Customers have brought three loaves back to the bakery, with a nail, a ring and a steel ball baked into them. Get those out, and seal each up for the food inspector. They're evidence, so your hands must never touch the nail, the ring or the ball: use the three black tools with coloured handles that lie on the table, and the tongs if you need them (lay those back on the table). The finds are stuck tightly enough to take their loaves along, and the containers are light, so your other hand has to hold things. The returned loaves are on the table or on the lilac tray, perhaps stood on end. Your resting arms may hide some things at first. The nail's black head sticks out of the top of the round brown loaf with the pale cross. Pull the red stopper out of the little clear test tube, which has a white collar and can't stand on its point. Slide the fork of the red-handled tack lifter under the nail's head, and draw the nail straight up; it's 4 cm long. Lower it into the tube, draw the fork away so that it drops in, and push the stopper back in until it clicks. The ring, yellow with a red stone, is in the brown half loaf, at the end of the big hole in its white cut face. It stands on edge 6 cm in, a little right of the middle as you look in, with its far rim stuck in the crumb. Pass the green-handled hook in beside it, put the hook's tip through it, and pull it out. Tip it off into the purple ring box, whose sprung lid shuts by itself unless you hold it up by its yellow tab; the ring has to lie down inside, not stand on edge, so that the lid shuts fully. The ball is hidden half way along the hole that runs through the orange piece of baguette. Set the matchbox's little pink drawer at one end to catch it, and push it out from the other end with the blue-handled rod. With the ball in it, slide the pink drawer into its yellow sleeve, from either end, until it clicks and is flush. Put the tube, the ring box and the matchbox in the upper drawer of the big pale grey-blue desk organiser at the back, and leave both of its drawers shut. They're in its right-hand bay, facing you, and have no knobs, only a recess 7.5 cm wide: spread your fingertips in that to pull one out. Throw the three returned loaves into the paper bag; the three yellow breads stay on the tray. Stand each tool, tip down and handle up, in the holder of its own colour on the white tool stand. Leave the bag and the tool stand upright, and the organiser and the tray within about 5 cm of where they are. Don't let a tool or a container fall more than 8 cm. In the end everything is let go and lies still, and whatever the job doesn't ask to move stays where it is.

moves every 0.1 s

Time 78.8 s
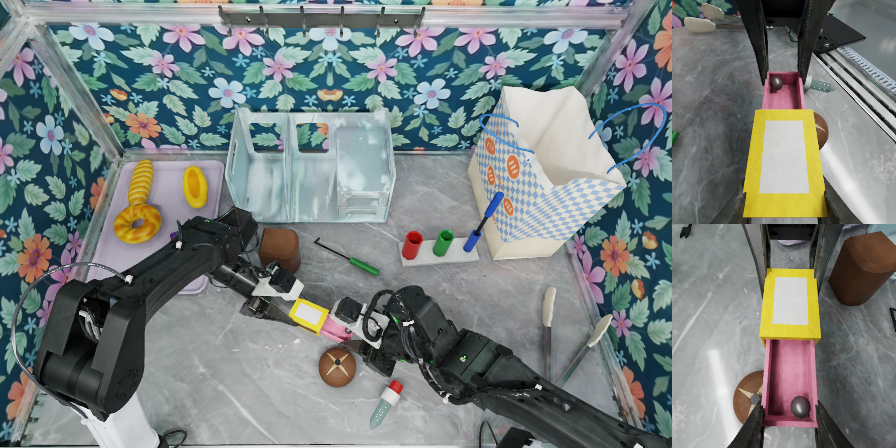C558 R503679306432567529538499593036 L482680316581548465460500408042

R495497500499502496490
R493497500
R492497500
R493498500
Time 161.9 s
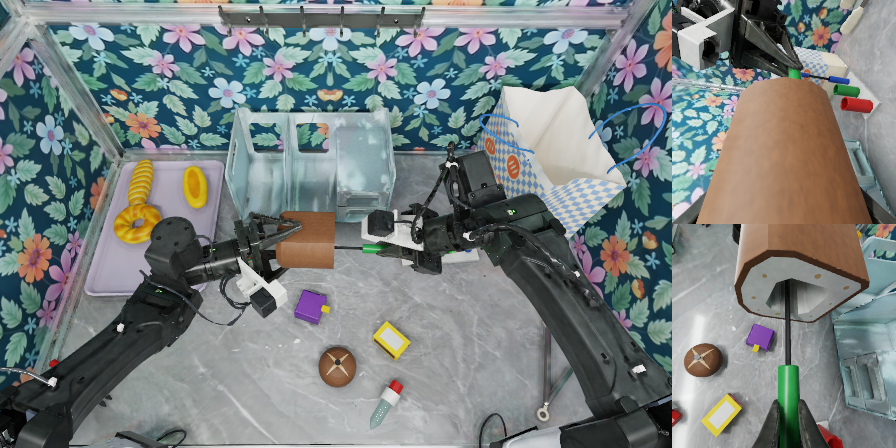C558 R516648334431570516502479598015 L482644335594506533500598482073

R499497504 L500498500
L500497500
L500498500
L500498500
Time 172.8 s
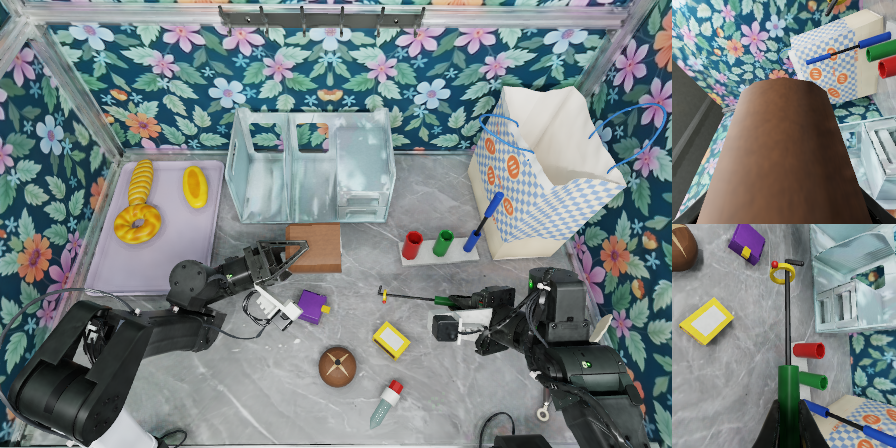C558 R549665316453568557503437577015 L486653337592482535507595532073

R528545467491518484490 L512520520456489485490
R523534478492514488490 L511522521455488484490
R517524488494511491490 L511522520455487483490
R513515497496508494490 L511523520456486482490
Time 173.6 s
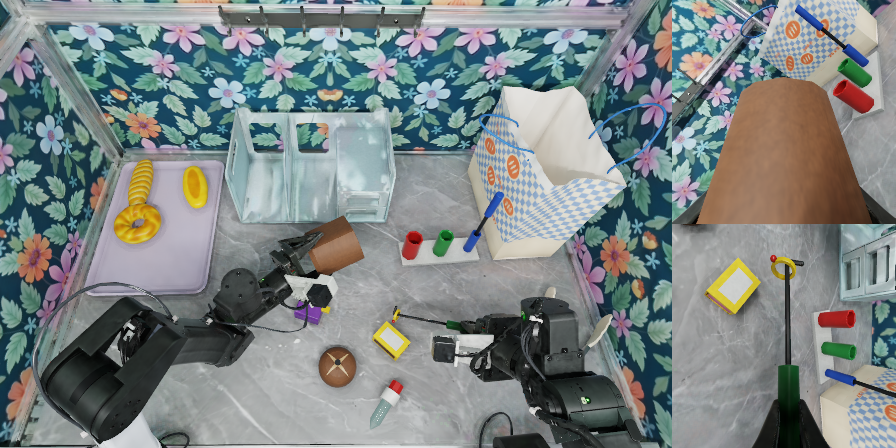C558 R554673309468575558505440580015 L494669344576499565536584459073

R503506500 L514515523463479478490
R501502500 L514517523465477477490
L514519522465476477490
R499498501 L514520522468474477490
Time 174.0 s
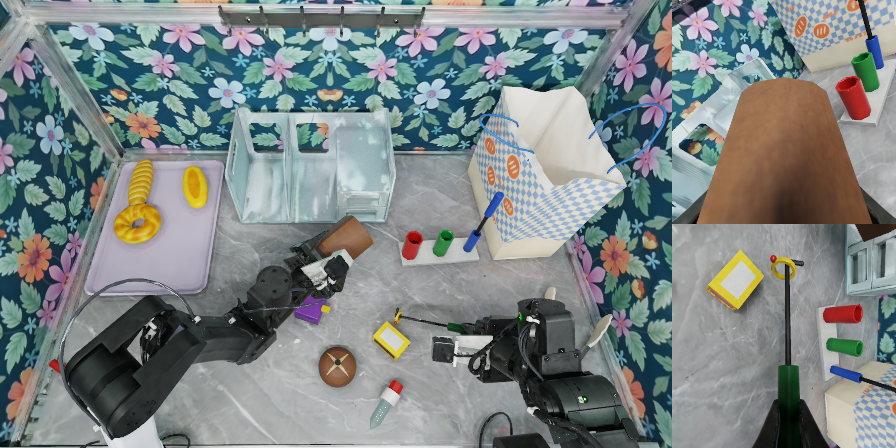C558 R555675308471577557506442581015 L499678351560514579564551442073

R499498501 L514520522469472476490
R499498501 L514521522472469476490
R499498501 L515523522475467476490
R499498501 L513524520479468478490
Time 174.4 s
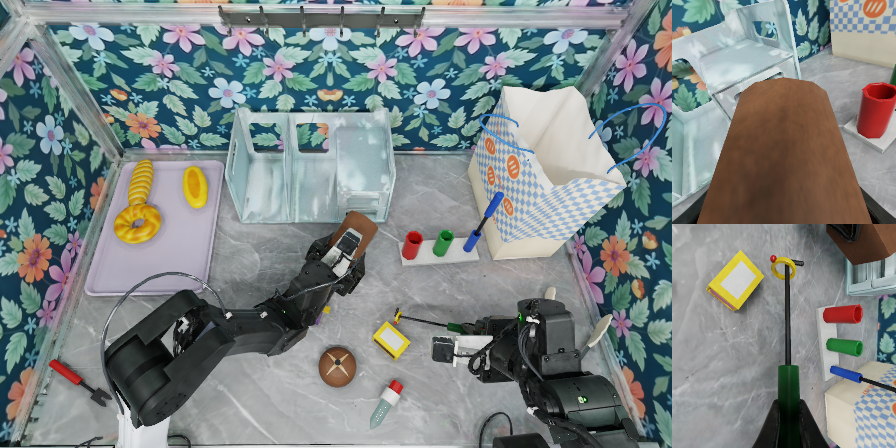C558 R555675308471577557506442581015 L505687357540527588587520454073

R499498501 L510525517483470480490
L504524512489476485490
L502522509493482488490
L501520505497489493490
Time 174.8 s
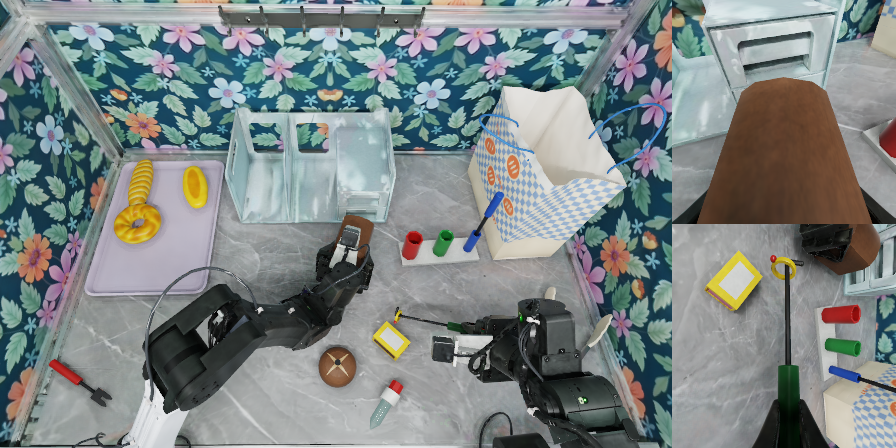C558 R555674308471576558506441581015 L506697360523535591597502474073

L503516503500494495490
L506505502502497496490
L508497502503499497490
L508496501
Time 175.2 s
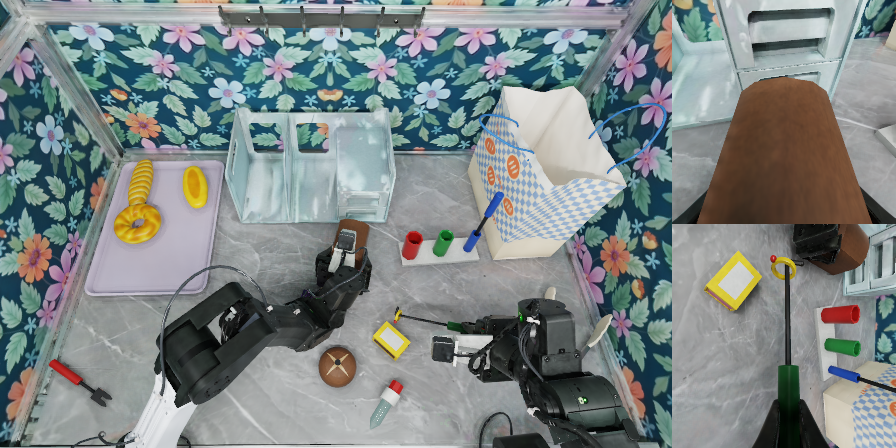C558 R555674309471576558506441581015 L505701361520535592598499479073

L508496500
L507497500
L507497500
L507496500
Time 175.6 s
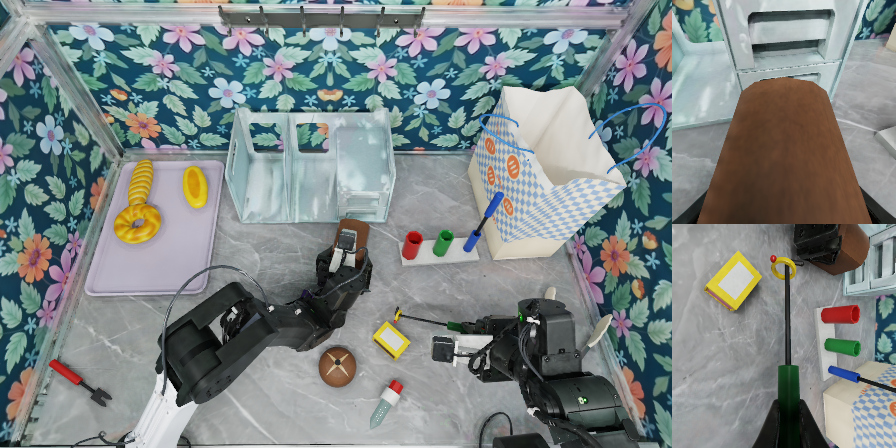C558 R555674309470576558506441581015 L506701361520534592598499479073

L506497500
L505497499
L503497500
L502497500
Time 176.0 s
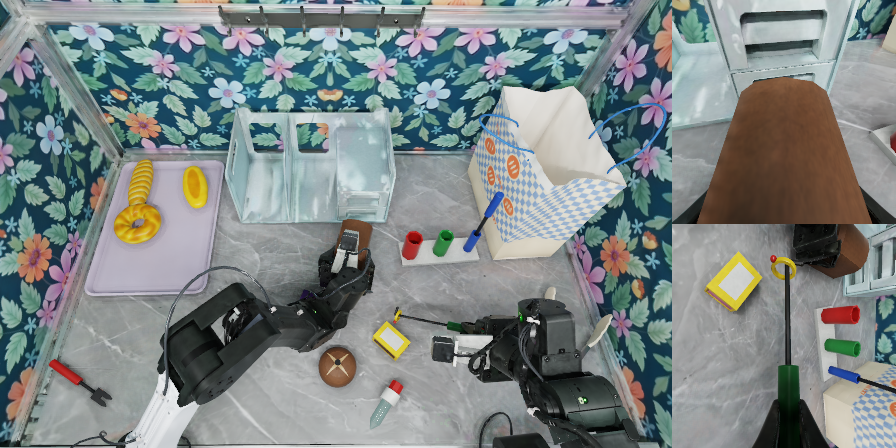C558 R555674309470576558506441581015 L507701361520534592598499479073

L501497501
L501497501
L501497501
L500498501
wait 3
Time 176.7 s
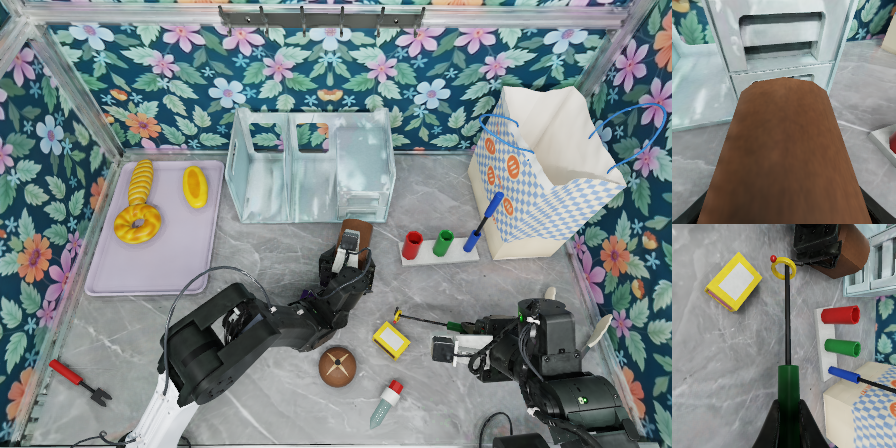C558 R555674309470576558506441581015 L507701361521534592598499478073

hold
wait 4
L500499500500500500518
L500499500500500500518
L500499500500500500513
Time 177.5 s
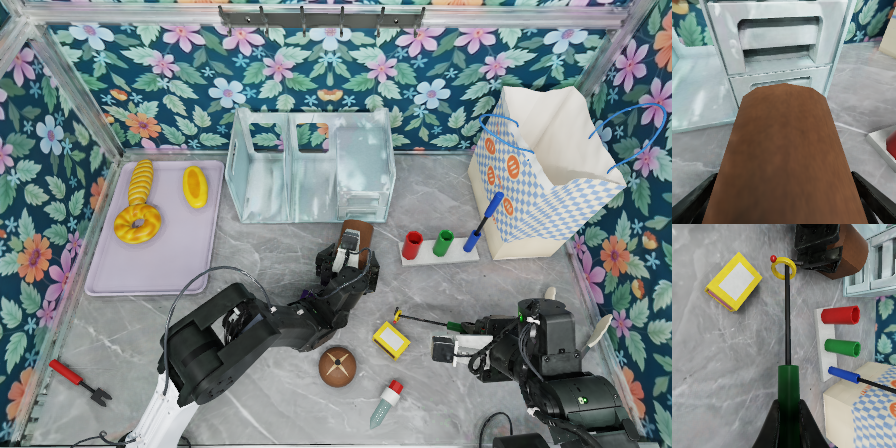C558 R555674309470576558506441581015 L507700361521533592598498478089

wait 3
L497493489
L494485478
L491481472498502503500
L490477470498503505500
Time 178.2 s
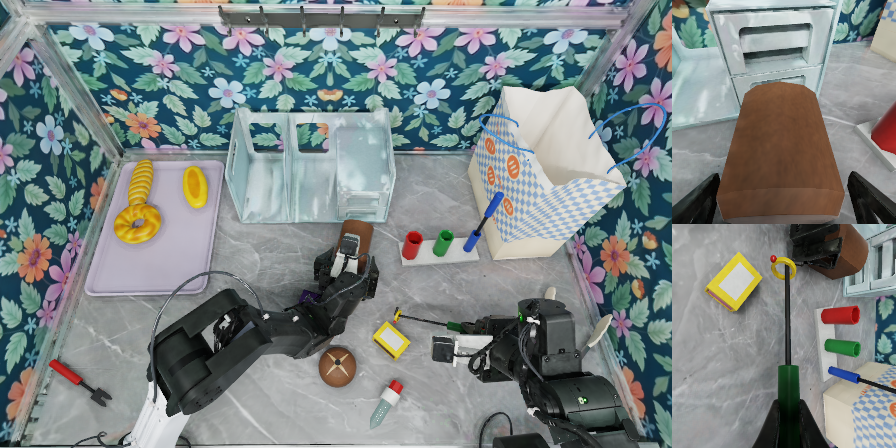C558 R555674309470576558506441581015 L507696356524533591597499475090

L490482477497505509500
L488492482495507513500
L488501483492511519500
L488505482490514522500
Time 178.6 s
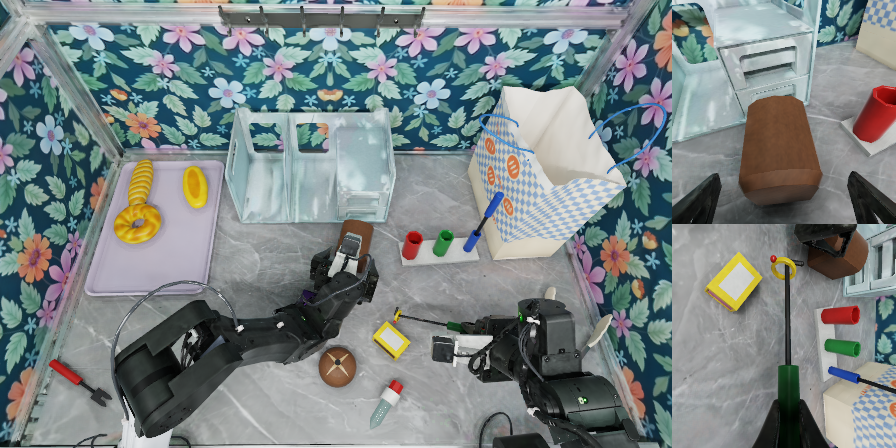C558 R555674309470576558506441581015 L506689352527535590595504470090

L489505481488518525500
L487505481487521527500
L486507480486523530500
L488506479485526530500
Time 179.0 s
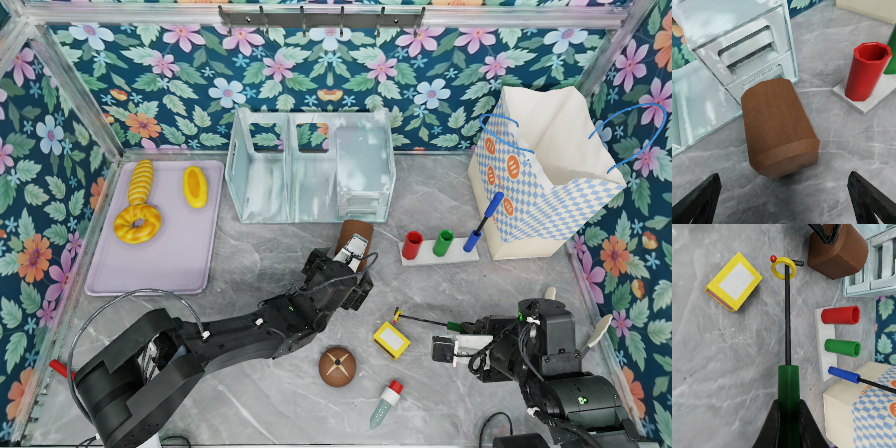C558 R555674309470576558506441581015 L504687347533552578583523450090

L490504477484528530500
L489504476484528530500
L487507474483529530500
L485510472482529530500
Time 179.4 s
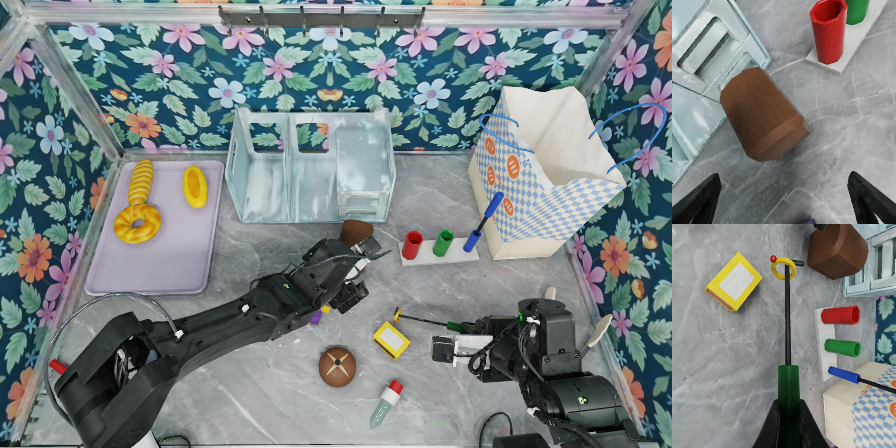C558 R555674309470576558506441581015 L503685344536570562560534427090

L483513471481529529500
L482514471481528528500
L482519471481526527500
L481525470481525527500
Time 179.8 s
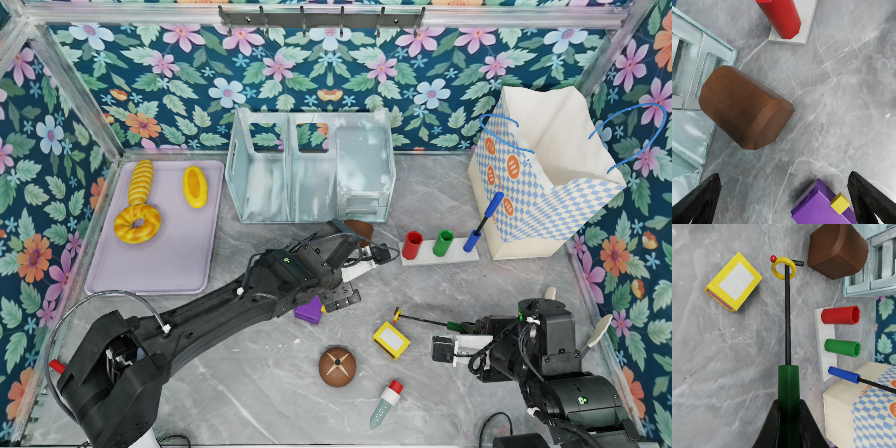C558 R555674309470576558506441581015 L502683340533583545531535412090

L480529470481523526500
L480527472481522524500
L480522475482520522500
L481520476483518520500
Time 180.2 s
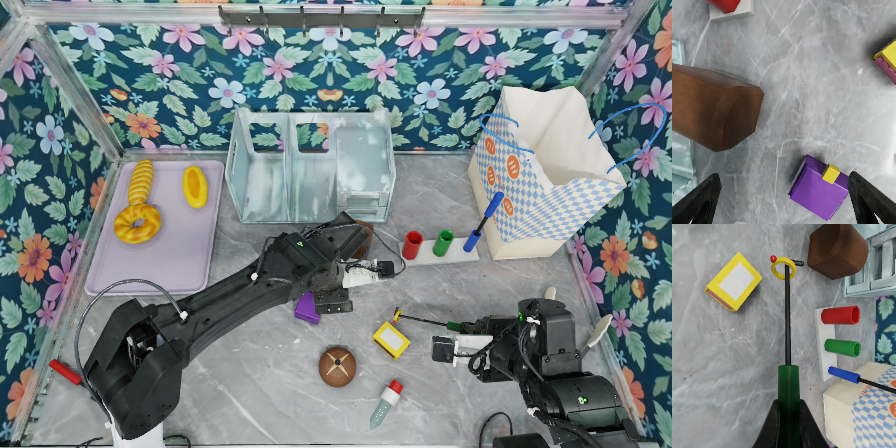C558 R555674309470576558506441581015 L500687336524593528505528404090

L480519476484517519500
L481518476484515518500
L481517477485514517500
L482516478486513515500
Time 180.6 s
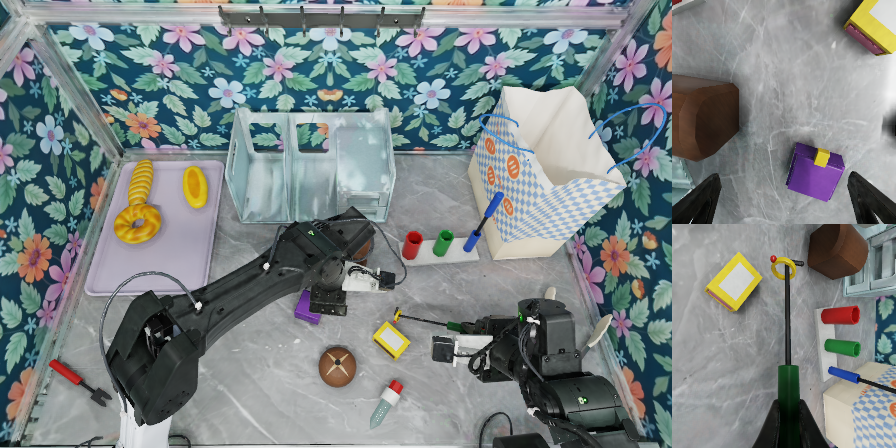C558 R555674309470576558506441581015 L499688333516597518488520403090

L483515478486512514500
L484515478486511514500
L485514480487509513500
L485513480487508513500
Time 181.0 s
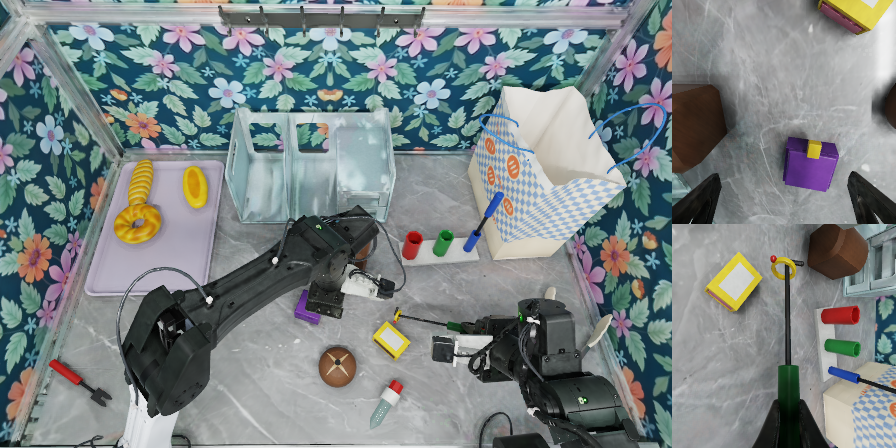C558 R555674309470576558506441581015 L497690332509599511477513404090

L484512480488507512500
L485512481488507512500
L485511481489505510500
L487511483491503509500
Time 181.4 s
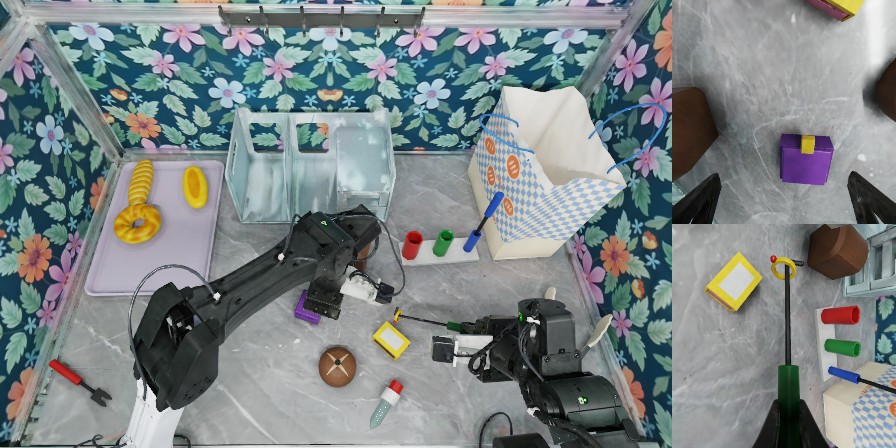C558 R555674309470576558506441581015 L496690331505600507470508405090

L487510483491501508500
L488509484492501507500
L489509485492500507500
L490509485493500506500
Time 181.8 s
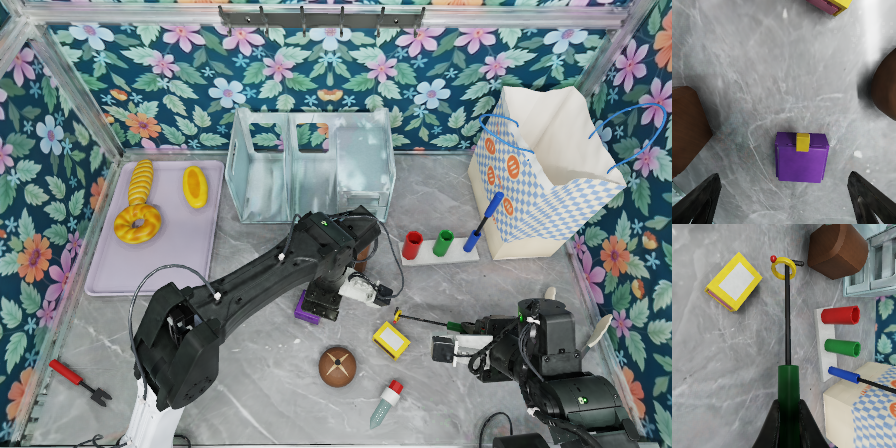C558 R555674309470576558506441581015 L496691330504600506470507405090

L491508487493500506500
L493506490495500504500
L495504493496500503500
L497501496
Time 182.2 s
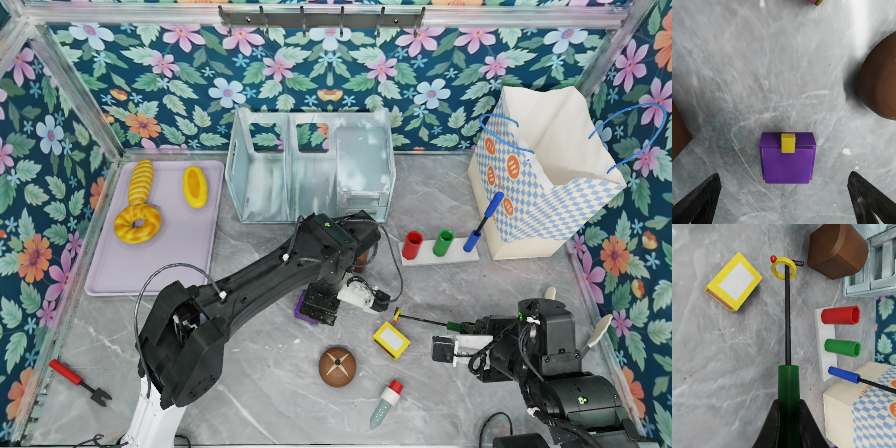C558 R555674309470576558506441581015 L494693327499600501469500405090

L499500498
hold
hold
hold
hold
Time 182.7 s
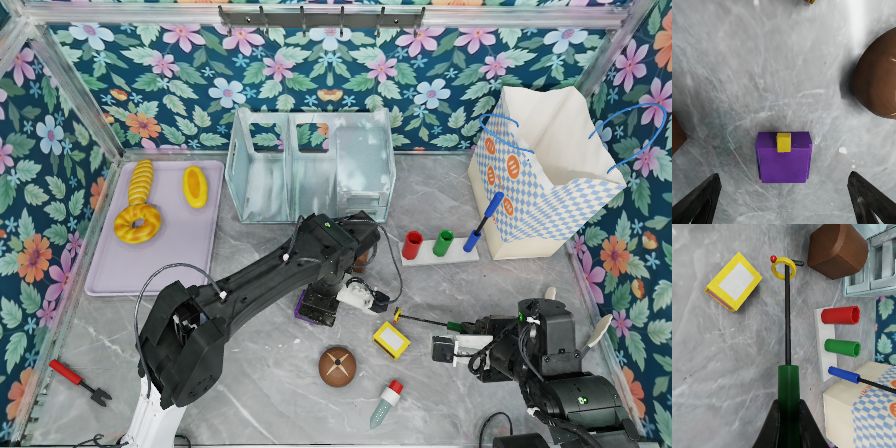C558 R555674309470576558506441581015 L493693327499600500469499405090

L500510501500500499460
L499518500500500498460
L498519500500500499464
L499519501500501499485
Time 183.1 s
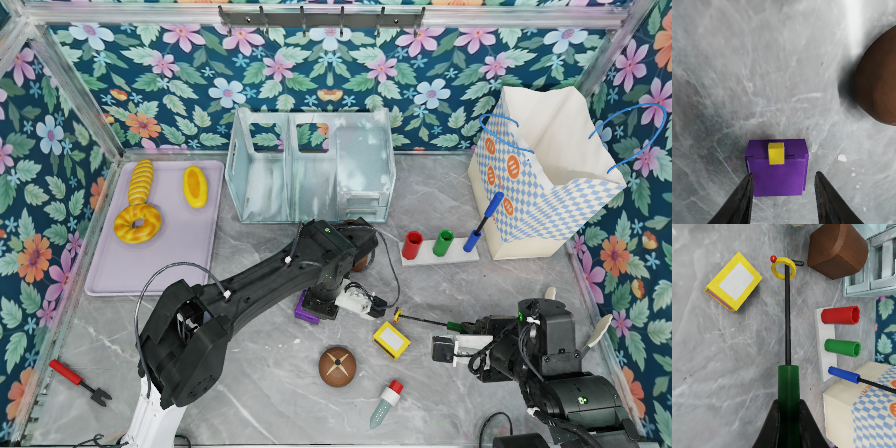C558 R555674309470576558506441581015 L493697325498600498469498405040

L501515504502501498492
L500517504
L498515502
L499512503
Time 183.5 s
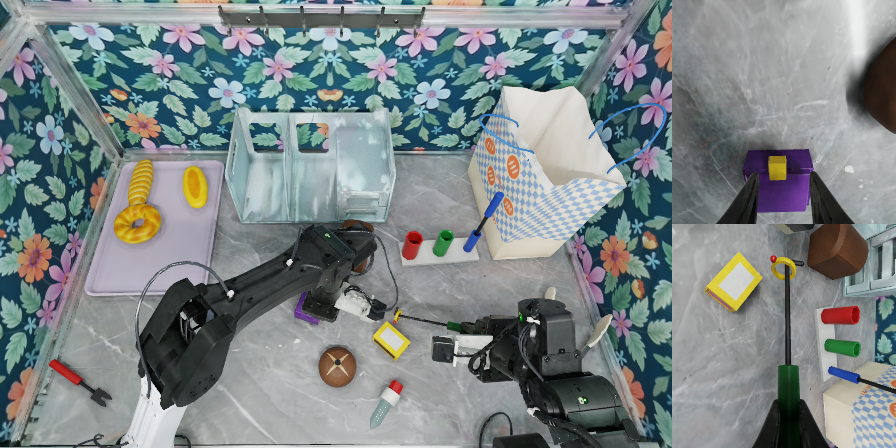C558 R555674309470576558506441581015 L493700326499600499468499405036

L500512503
L499514502
L498515501
L498515501
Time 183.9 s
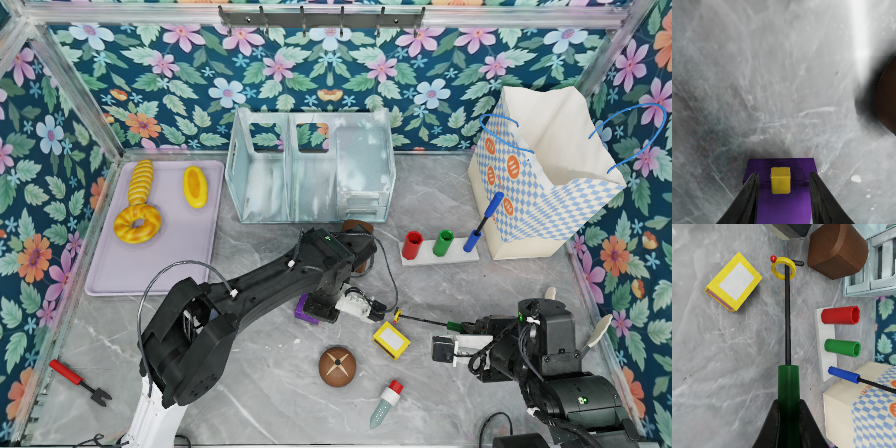C558 R555674309470576558506441581015 L493703326500600499468499405036

L498511501
L498508501
L498506501
L497505501
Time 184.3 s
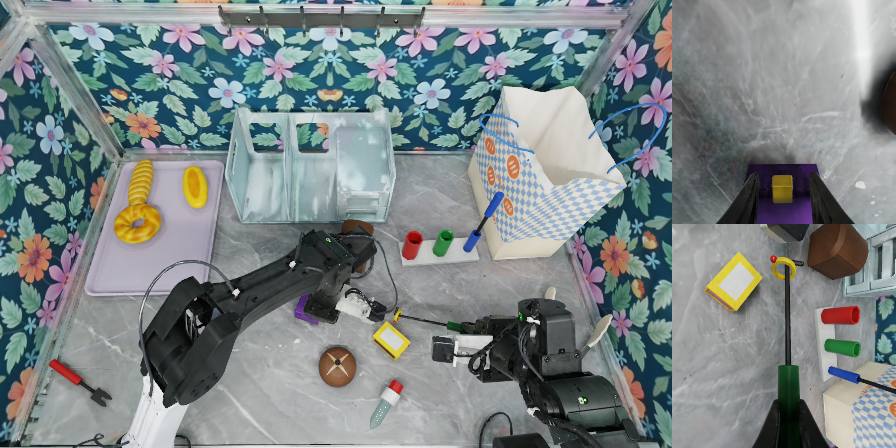C558 R555674309470576558506441581015 L494704326500600500468500405036

L497505500
L496505500
L497504500
L498502501
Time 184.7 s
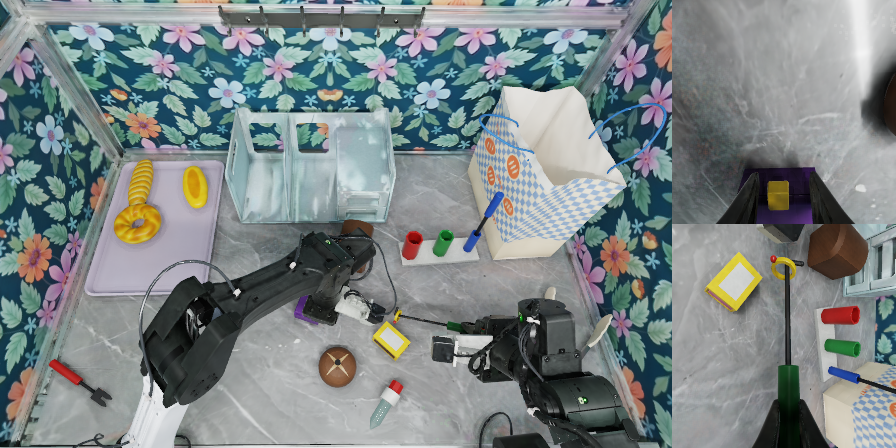C558 R555674309470576558506441581015 L493705326500600499468499405036

hold
hold
hold
L499500500500500500463
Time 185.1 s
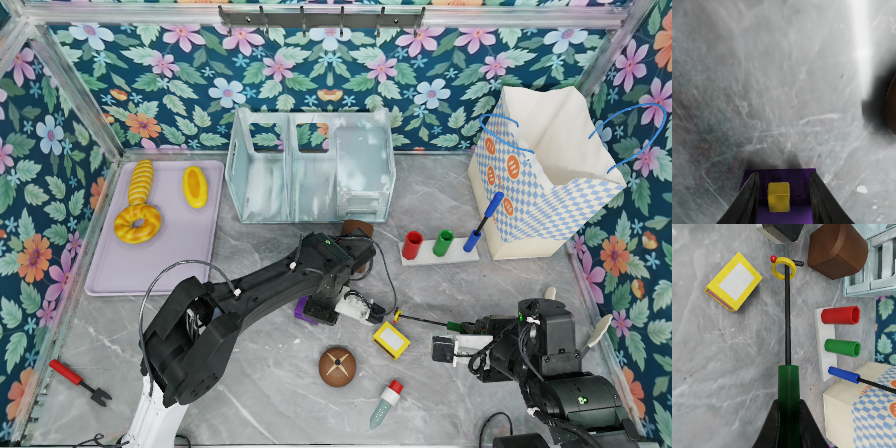C558 R555674309470576558506441581015 L493705326500600499468500405025

L499500500500500500463
L499500500500500500485
L499500500500499500488
L499500500499499500488
L499500500499499500488
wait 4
L500495501497500492490
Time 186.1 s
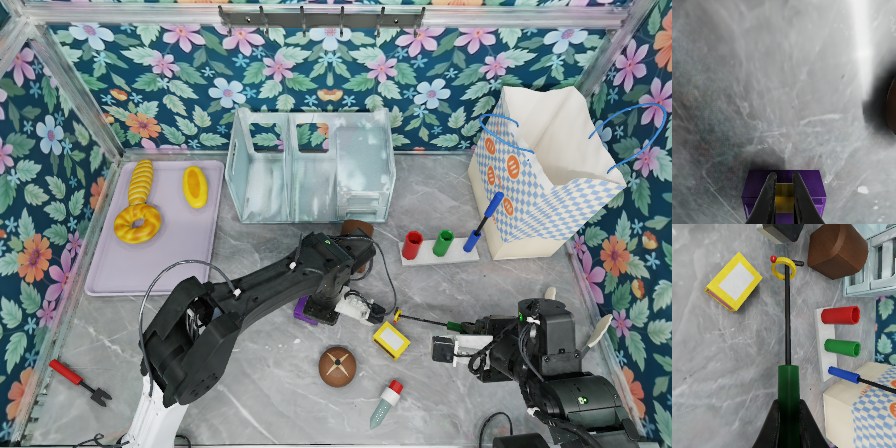C558 R555674309470576558506441581015 L493705326501600499467500405013

L500491501495500485490
L499487500492500478490
L499485500491500475490
L501484499491501473490
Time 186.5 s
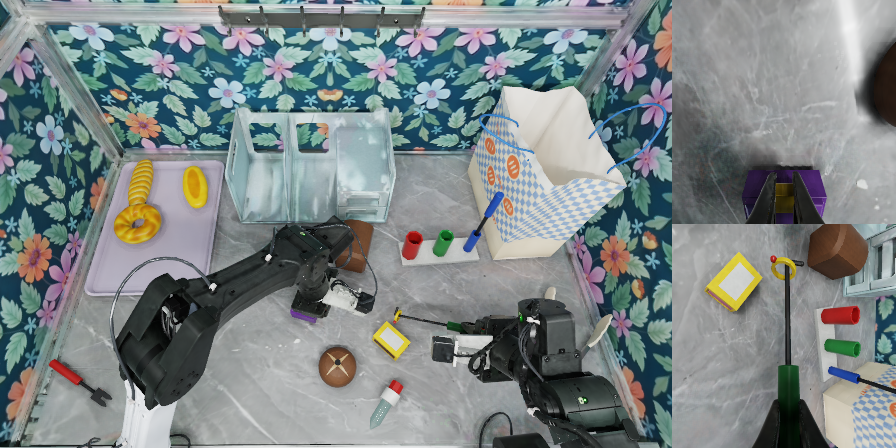C558 R555674309470576558506441581015 L491702327519598494470500405013

L503483498491503473490
L503483497491503472490
L503483496491503472490
R490500502499500499490 L502483496491504471490
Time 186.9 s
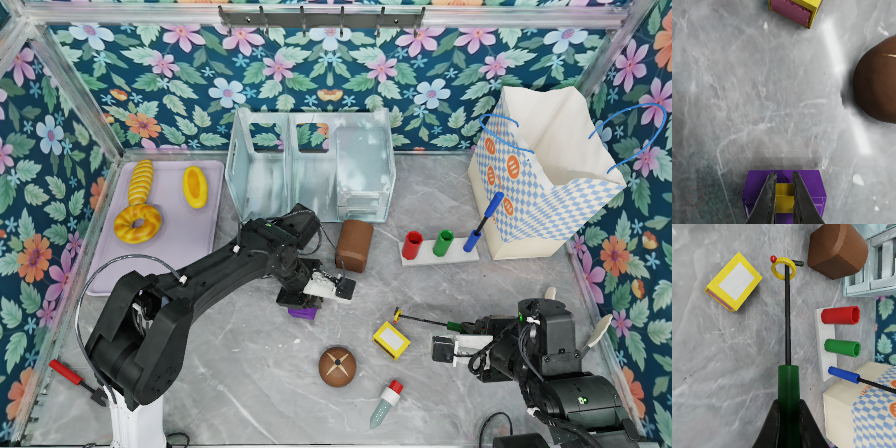C558 R555674308470576558506441581015 L489699328543589486471499404013

R480500504499500497490 L503483495491504471490
R472500507499501496490 L503483495491504470490
R473498513499506495490 L503483495492504470490
R473495517501509495490 L502483495492505469490
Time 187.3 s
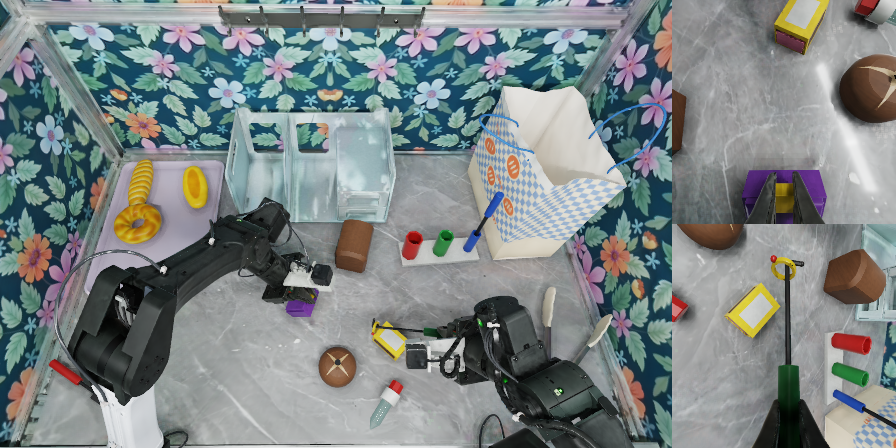C558 R543676307469580551495445583015 L486696329564574480472498404013

R471494520502510495490 L502483495492505469490
R469493520503511495490 L502483495492505469490
R468493520503511495490 L501484497491504468490
R467493520503510495490 L499484497491504468490
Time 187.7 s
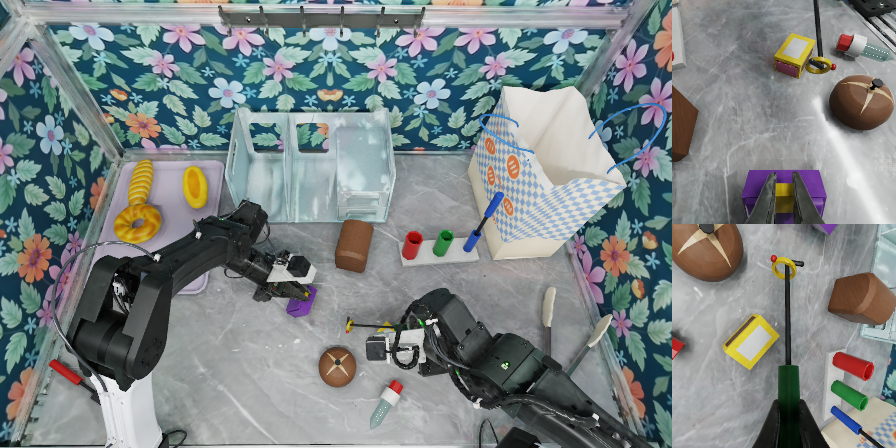C558 R530678310475584548492449585015 L483694330580554474471498404013

R467492520503510495490 L498482497491503467490
R470494519503509496490 L500484496494503476490
R473498517503508497490 L504485496496502484490
R487499512503507498490 L506486496498502490490
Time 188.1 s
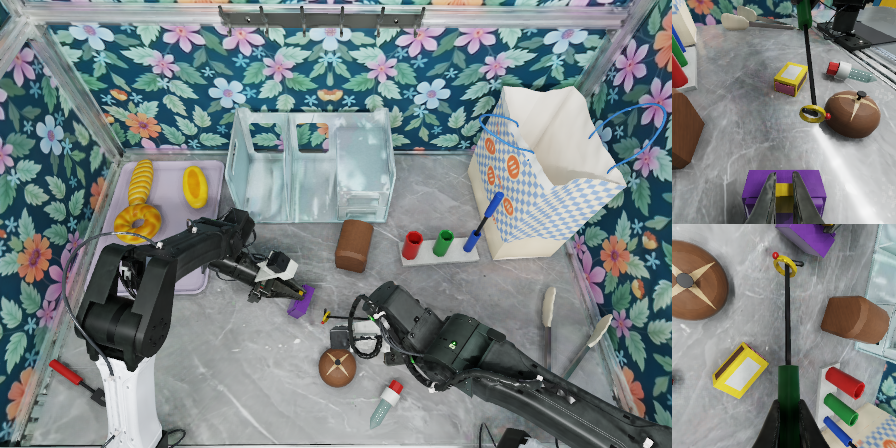C558 R519678313480585548492449586015 L481693330589536471470499405013

R490502511503506498490 L506486497499501493490
R490502511503506499490 L506488498499501494490
R491502511503505499490 L506489498499501495490
R492503511503504500490 L505490499499501495490
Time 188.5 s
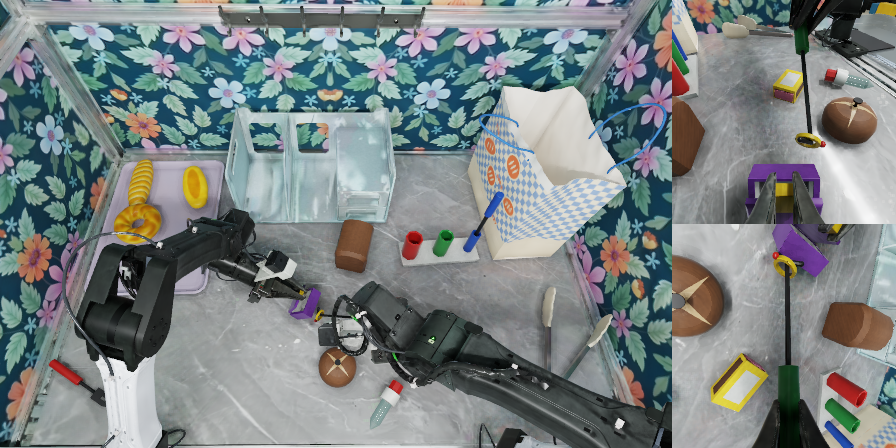C558 R515680314483586548493450586015 L482691330590533471469499405013

R493503510504504500490 L504492499500501497490
R492503510504504500490 L503496500
R494503509503503499490
R496502509503503499490
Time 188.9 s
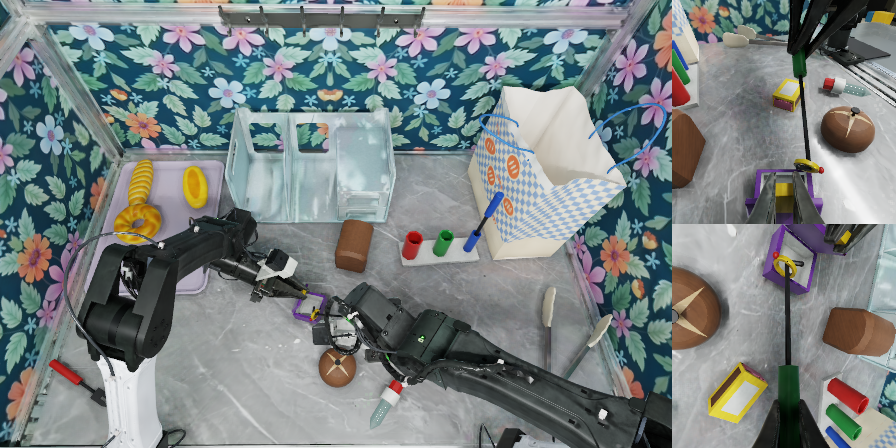C558 R513682315483586549493450586015 L483689329591530470468500405013

R496501509503503500490
R495501509503503500490 L499502501
R494502509503503500490 L499502501
R495502508503503499490 L499502501
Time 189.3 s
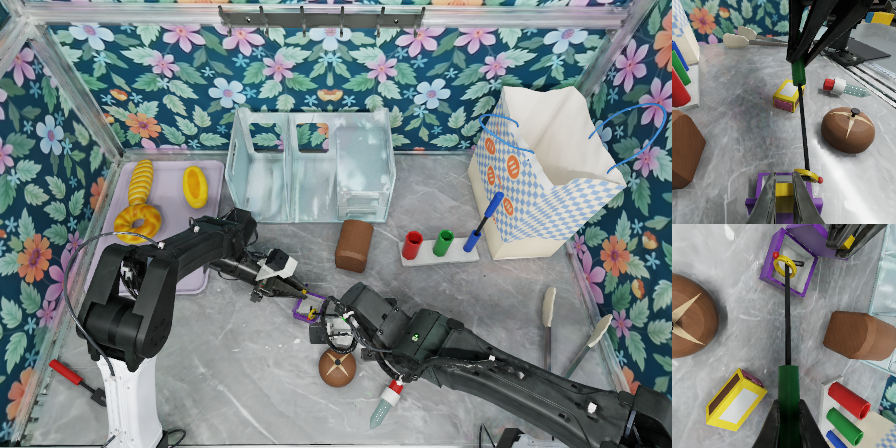C558 R511683316483586549493450586015 L483689329591529470468500405013

R496500508503503500490 L499502501
R498498507503503500490 L499502501
R500497507503503500490 L499502501
R500497507503503499490 L499502501
